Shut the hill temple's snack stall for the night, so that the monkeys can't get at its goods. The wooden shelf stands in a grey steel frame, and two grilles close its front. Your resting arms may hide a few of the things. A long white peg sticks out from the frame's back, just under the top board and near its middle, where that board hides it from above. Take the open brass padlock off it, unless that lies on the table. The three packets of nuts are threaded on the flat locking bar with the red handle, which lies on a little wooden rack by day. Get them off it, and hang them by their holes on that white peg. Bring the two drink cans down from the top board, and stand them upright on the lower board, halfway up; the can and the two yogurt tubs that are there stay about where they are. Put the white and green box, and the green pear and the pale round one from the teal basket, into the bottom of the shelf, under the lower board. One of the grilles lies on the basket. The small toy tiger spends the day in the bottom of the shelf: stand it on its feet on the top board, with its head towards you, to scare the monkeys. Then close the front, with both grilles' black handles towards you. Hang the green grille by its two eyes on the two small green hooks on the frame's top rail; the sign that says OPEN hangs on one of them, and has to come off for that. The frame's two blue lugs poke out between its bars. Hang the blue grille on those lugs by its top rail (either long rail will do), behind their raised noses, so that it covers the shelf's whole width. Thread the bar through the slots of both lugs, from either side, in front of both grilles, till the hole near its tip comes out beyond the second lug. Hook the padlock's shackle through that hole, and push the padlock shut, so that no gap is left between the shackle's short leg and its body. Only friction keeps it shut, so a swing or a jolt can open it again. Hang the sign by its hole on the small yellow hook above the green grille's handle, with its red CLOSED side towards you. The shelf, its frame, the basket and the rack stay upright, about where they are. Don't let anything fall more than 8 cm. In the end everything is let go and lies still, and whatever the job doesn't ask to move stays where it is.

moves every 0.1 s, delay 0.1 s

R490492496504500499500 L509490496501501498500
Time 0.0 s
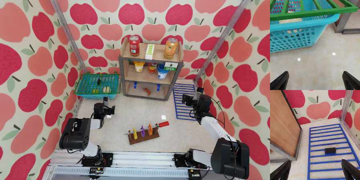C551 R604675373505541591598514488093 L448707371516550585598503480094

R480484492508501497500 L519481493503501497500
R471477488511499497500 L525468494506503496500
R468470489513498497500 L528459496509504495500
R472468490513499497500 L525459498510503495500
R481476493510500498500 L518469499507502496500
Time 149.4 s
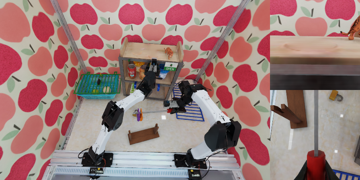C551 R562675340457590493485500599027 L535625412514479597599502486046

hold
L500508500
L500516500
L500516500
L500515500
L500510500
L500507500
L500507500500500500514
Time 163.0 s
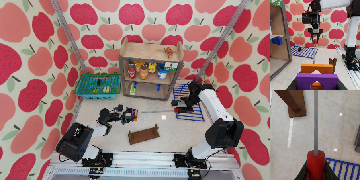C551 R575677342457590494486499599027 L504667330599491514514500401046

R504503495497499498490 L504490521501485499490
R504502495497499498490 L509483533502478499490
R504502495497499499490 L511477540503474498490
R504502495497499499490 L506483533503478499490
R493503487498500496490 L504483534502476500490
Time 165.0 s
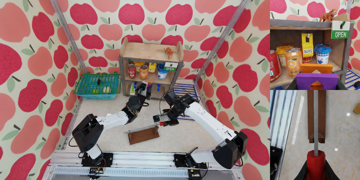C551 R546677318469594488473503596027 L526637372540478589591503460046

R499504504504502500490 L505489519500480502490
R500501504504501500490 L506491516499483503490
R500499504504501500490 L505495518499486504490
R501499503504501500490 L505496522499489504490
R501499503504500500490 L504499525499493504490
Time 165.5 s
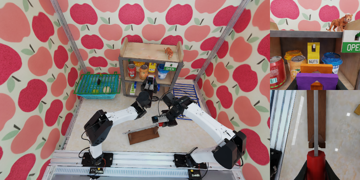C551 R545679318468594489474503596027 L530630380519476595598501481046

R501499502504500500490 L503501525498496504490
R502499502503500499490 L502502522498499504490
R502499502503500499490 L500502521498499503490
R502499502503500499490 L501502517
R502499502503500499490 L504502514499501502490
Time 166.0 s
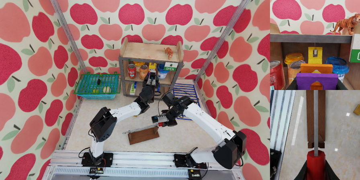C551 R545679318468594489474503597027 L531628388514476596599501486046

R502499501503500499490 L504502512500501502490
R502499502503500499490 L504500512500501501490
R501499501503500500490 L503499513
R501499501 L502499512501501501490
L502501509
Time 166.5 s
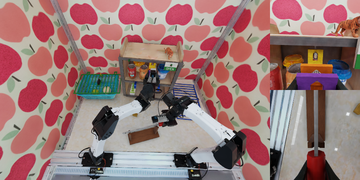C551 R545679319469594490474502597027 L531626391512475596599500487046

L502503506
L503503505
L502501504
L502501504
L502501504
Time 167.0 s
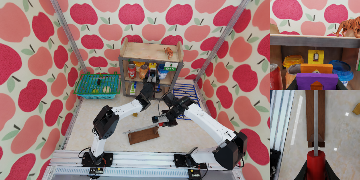C551 R546679319468594491474501597027 L531627392512475596599500488046

L502501504
L502501504
L502501503
L502500502
hold
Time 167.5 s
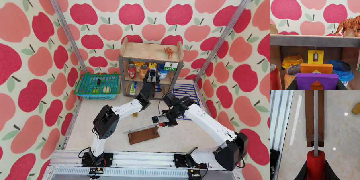C551 R546679319469595492474500597027 L532627393513475596599501486046

hold
hold
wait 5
R500503500501500499490 L501501504
R500506501 L502500508499500501490
R500505501 L502499511
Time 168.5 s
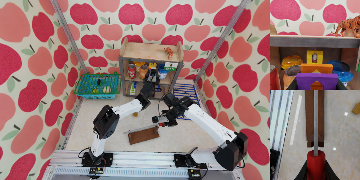C551 R546679319469595492474500597027 L532627393514475596599501486046

R500502502 L501499512
R499503504502500501490 L500499512
R498506504 L501500511
R499508503 L501499509
R500508503 L501498507
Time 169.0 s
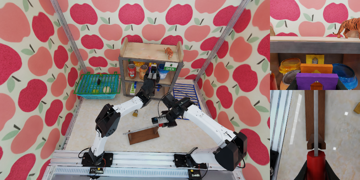C551 R546682319469595492474500597027 L533626398514475596599502486046

R500507502 L501498505
R500503502 L500496504
L500495505
R500499502 L499496505
L499498503
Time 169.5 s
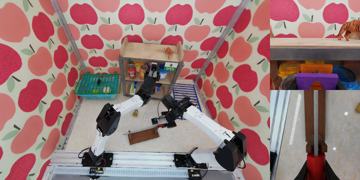C551 R546684319469595492474499597027 L533624400514475596599503486046

hold
L500502501
hold
hold
hold
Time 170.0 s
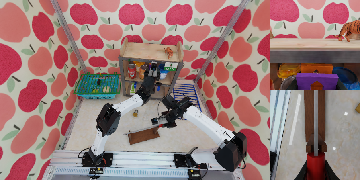C551 R546684319469595492474499597027 L533624400514476596599503486046

hold
L500501503
L501501506
L501501506
L501501507
L501501507
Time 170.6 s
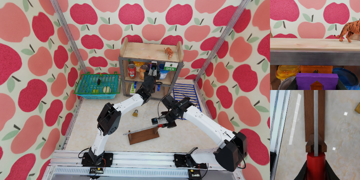C551 R546684319469595493474499596027 L533624402514476596599502486046

L501500505
L501500505
L501500506
L501500505
L500501506
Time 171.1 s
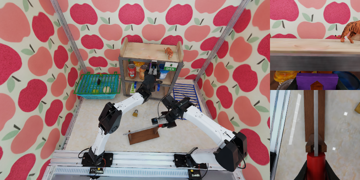C551 R546684319469595493474499596027 L534623404514475596599502486046

L501502507
L501501506
L501501507
L501501507
L501501508
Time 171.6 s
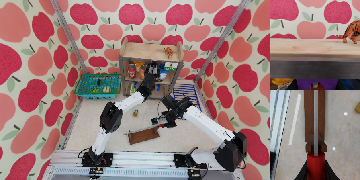C551 R546684319469595493474499596027 L534623407514475596599502486046

L501503508
L501504508
L501505508
L501504506
L501503503
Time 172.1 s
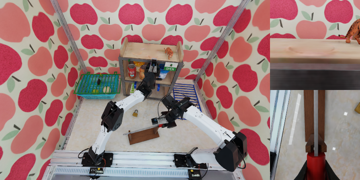C551 R546684319469595493474499596027 L534624410514475596599502486046

hold
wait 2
R500505500500500499490 L500505500501500499490
R501510499 L500510499
R502510499 L500514499
R503508499499501498490 L500518500
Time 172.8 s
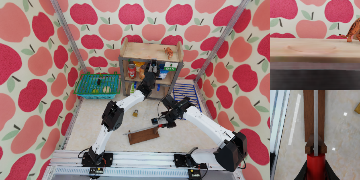C551 R545685319468595493473498596027 L534625411514475596599501486046

R503506499498501497529 L501517500499500501490
R503506499498501497529 L501514500
R506492496496501496524 L500511500
R508478492494501494500 L500511500
R506468495495501495500 L501511500499500501514
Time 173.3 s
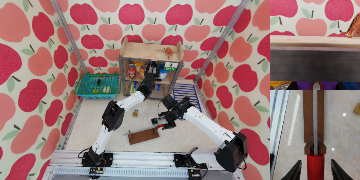C551 R545682319467594494473497596054 L535627411514475596599501486046

R504468498496502496500 L500511500499500501514
R506477498495505498500 L500504488500499500513
R507483497496507500500 L499498476
R508494498497510503500 L496496470
R507500499498513505500 L492483465502498499500
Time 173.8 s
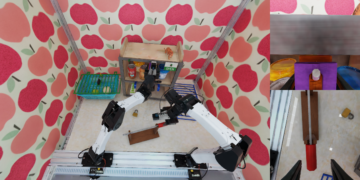C551 R545670321465594499478493597054 L535635409515480597599504486059

R509502499500517508500 L488468461505498496500
R510503500501519510500 L485464462506497495500
R511502503502521512500 L484469462505497496500
R510500505503522514500 L485476463504497497500
R509500507503523514500 L486484461501498498500
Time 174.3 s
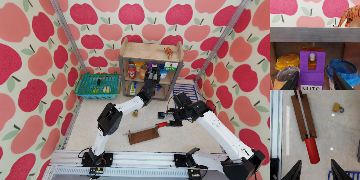C551 R550670320456589511499487599054 L534631399514478596599503486059

R509500508503523514500 L486486459500500498500
R509500509503523514500 L479494470496501499483
R509500510503523515500 L471500482493501499483
R509501510503522514500 L463508493490501500491
R509500511503521512500 L458517499488501502500
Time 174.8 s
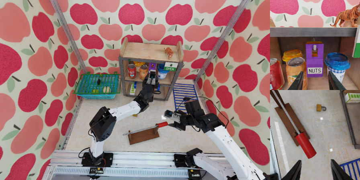C551 R557670321448578535533481592054 L529632389517484597599503483043

R507501511502518510500 L461518500488501502500
R507501511502517509500 L463519498488502502500
R509503512502517508500 L464518496488503501500
R511503512503518508500 L460519495487503502500
R509502511502514505500 L467513495490502501500
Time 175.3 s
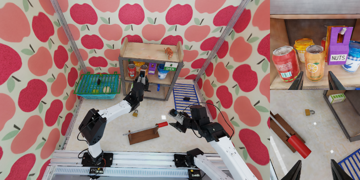C551 R559669323447570548551481584054 L515640392517499599598504483042

R509502511502514506500 L468513494490502501500
R510501511503515506500 L467516493489502501500
R513504511502517507500 L461521493487502502500
R510502510502514505500 L467515493490501501500
R511500512503515506500 L468514492490501501500
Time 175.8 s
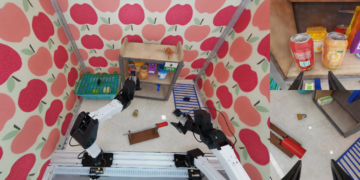C551 R562669323450563560565482574054 L500647394517514598598504482042

R511501512503515507500 L468517491489501501500
R513501511504517508500 L462520491487501502500
R511500510503514506500 L467515491489500501500
R512499511504515507500 L467512492489500501500
R513499512504516508500 L466510493489501500500
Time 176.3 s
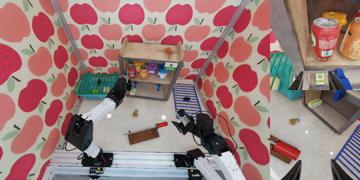C551 R565669324454556569576485563054 L487654395515528595599503483042

R515500512505518508500 L461508494488500500500
R515499511505518509500 L457507496488499501500
R514498511506517509500 L461505497488499501500
R513498511506516509500 L464505497488500501500
R510497510505513507500 L474505496490501501500
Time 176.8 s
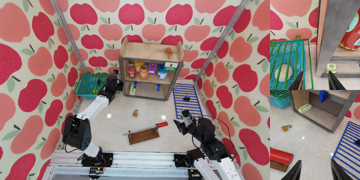C551 R570670326462547580587490548054 L470661397512545589599501486042

R510497509504512507500 L473511498488501502500
R511497509505513507500 L471518501486501503500
R512498509505513507500 L464522504484500504500
R511499508504512506500 L470519501487499504500
R509499508504510505500 L471517501487500504500
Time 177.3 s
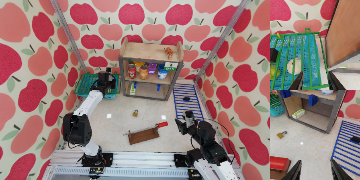C551 R573670327469540586593496536054 L454665400508559580600500490042

R508499507504509505500 L470514503488500503500
R507500506504508505500 L465513507487499503500
R506499506503507503500 L471511503490499503500
R505498505502505502500 L473513502489499502500
R504497505502504501500 L473514503488500502500
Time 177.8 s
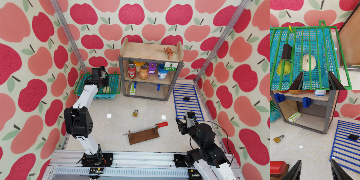C551 R574671327472537589595499530054 L442669404504569573600500494042

R504497505502504501500 L474512506490500502500
R503496505503503501500 L469514505489499502500
R503495506503503501500 L471516502489499502500
R503495506503503501500 L478512502491500502500
R503495506503503501500 L482511500492500502500
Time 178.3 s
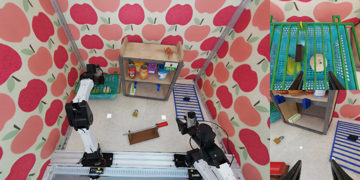C551 R574670327472536589595499530054 L430673409501577564600500498042

R502495506503503501500 L485510499492501501500
R502495505503503501500 L487508500494501501500
R503495505502503501500 L488508498495501501500
R503495505502503501500 L491507497495500501500
R503495505503503501500 L493505500496500501500
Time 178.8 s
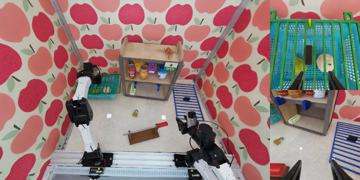C551 R574669327473535590596499529054 L424675411501580560600500499042

R502494505503502501500 L493503502
R502494505503503501500 L492504501
R502494505503503501500 L492504500498499501500
R502494505503503501500 L493504500
R503495505502503501500 L496503499
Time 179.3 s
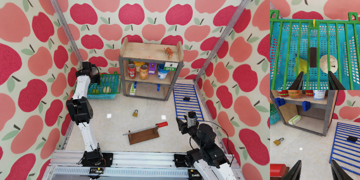C551 R574669327473534590596499529054 L422675412500581559600500500042

R503495505502503501500 L498502498
R503495505502502501500 L498502498
R502495505502502501500 L498502498
R502495505502502501500 L498502498
R501495505502502500500 L498503498
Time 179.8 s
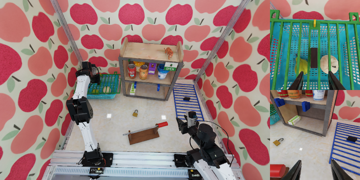C551 R575669328473534590596500529054 L421675412500581559600500500042

R501495505502502500500 L498503498
R502495505502502500500 L498503498
R502495505502502501500 L498503498
R502495505502502501500 L498503498
R502495505502502500500 L498503498
R501495505502502500500 L499502498
R501495505502502500500 L499503498
R502496505502502500500 L499502498
R502496505502502501500 L499502499
R502495505502502501500 L499502499
R502496505502502500500 L499502499
R501496504 L499502499
R501496504 L499502499
R502496505502502500500 L499502499
R502496505502502501500 L499502499
R502496505502502501500 L499502499
R502496505502502500500 L499502499
R502496504
R502496504
R501496504 L500509508501500500500
R501496504 L501515516502500500500
R502496505502502500500 L501515517
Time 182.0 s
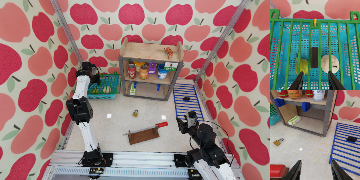C551 R574669328473533590596500529054 L421677413500581558600500500042

R503496505502502500500 L502516518
R502496505502502500500 L502509517504500501500
R501496504 L502502518506500501500
R502496504 L501500515505500501500
R503496505502503500500 L501502512503500500500
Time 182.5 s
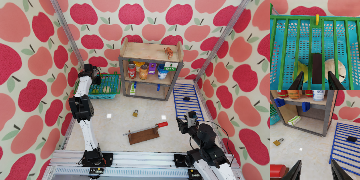C551 R575669328473533590596500529054 L420684417499582557600500500042

R502496505502502500500 L502504510
R502496504 L502503509
R502496505502502500500 L503502509502500500500
R502496504 L503502509
R502496504 L503501508
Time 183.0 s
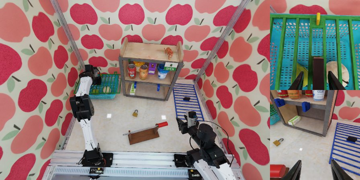C551 R575669328473533590596500529054 L420688418500582557600500500042

R502496505502502500500 L502499507
R501496504 L502495506
R501496504 L502494506
R502496505502502500500 L503494506
R503496505502503500500 L503494506
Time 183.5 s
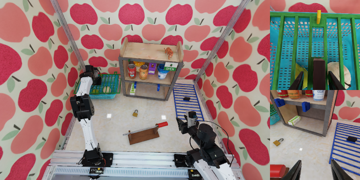C551 R574669328473533590596500529054 L420689419500583556600500500042

R503496505502502500500 L503495506
R502496505502502500500 L503494506
R502496505502502500500 L503494506
R502496504 L503494506
R502496505502502500500 L503494506
R502496505502502500500 L502494505
R502496504 L503495505
R502496504 L503496504
R502496504 L503496504
R502496504 L503497503
R502496505 L503497503
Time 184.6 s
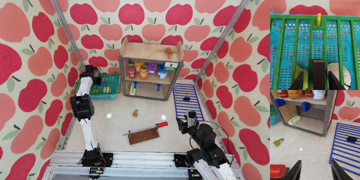C551 R574669328473533590596500529054 L420688419499582557600501500042

R502496504 L503497502
R502496504 L503497502
R502496504 L503497502
R502496504 L503497503
R502496504 L503497502
R502496504 L503497502
R502496505 L502498502
R502496504 L502498502
R502496504 L502498502
R502496504 L502497502501500500460
R502496505502502500500 L502496503501500500460
R502496505502502500500 L500481497501500500481
R502496504 L499465492501500500484
R502496504 L497462489502500500484
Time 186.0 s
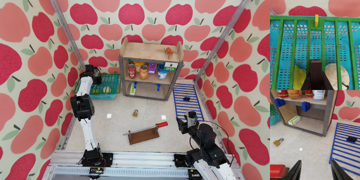C551 R574669328473533590596500529054 L420687419500582557600500500017

R502496505 L496465489503500500484
R502496504 L497472486504501501490
R502496504 L497470485506501501490
R501496504 L497469477507501501490
R501496504 L497466474509501502490
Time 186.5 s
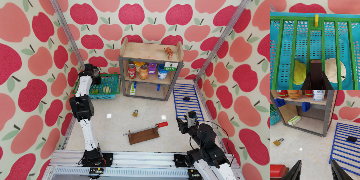C551 R574669328473533590596500529054 L420685415500584555600500500017

R502496505 L498467467509502502490
R503496505502503500500 L499468464510502502490
R503496505502503500500 L500471461509502501490
R502496505502502500500 L500473460509502501490
R502496505 L500476463508503501490
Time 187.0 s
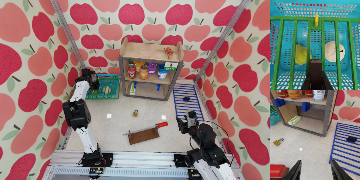C551 R574669328473533590596500529054 L420684398499584554600500501017

R502496505 L501478462508502501490
R502496504 L501480461507502501490
R502496504 L502482458506502501490
R502497504 L501481469506502501490
R502498504 L502483469506502500490
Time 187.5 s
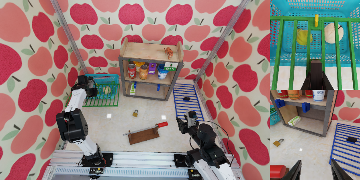C551 R574668328473533590596500529054 L420683383499584555600501501017

R502498504 L505487465506501500490
R501498504 L507491456504501500490
R502498503 L506489466505501500490
R502499503 L509488469504501500490
R502499503 L513494466
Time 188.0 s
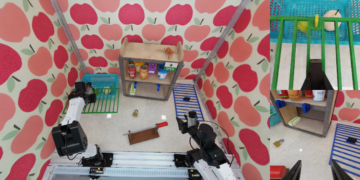C551 R574668328473532591596500529054 L421682369498583556600501502017

R502499503 L517499457501501500490
R502499503 L516498463
R502499503 L516496464
R501499503 L519498463
R502499503 L517501464
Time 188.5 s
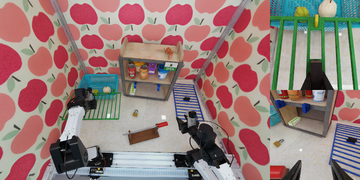C551 R574668328473532591596500529054 L427682355499583556600501501017

R502499503 L517503466502499500490
R502499503 L515505471504499501490
R502499503 L513513479506500501490
R502499504 L509515489509500501490
R502499503 L503524499508499501490
